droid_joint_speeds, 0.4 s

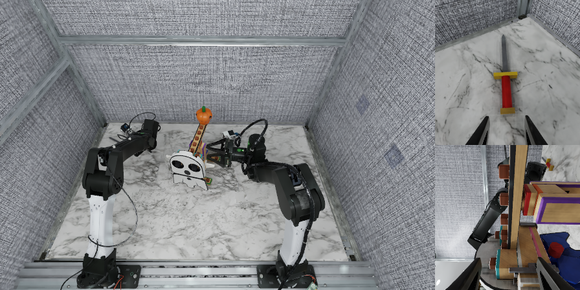R joints 15 109 58 53 -67 90, 390 -35 206, 13 99 0, 2 0 -100, 62. L joints -8 133 100 -28 -46 -53, 543 343 58, 44 66 -61, 84 -55 1, 38. Camera -128 -60 869, 64 -1 -77, 0 -100 1

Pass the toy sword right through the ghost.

[0.00, 0.00, 0.00, 0.00, 0.00, 0.00, 0.33, 0.12, 0.08, 0.35, -0.42, 0.33, 0.00, 0.59]
